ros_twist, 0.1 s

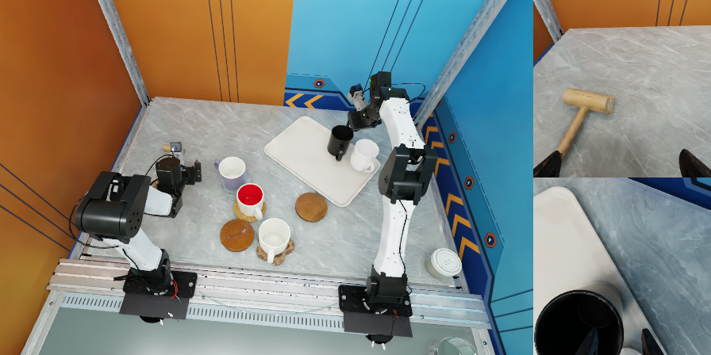R 561 -263 123, 43 18 -89, 38 -93 0, 34. L 381 321 66, 91 14 -40, 12 -99 -7, 93. Camera -192 10 867, 56 2 -83, 8 -100 3

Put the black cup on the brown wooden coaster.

right_twist: {linear: {x: 0.000, y: 0.005, z: -0.052}, angular: {x: 0.00, y: 0.00, z: 0.00}}
right_gripper: {position: 0.035}
left_twist: {linear: {x: 0.000, y: 0.000, z: 0.000}, angular: {x: 0.00, y: 0.00, z: 0.00}}
left_gripper: {position: 0.093}
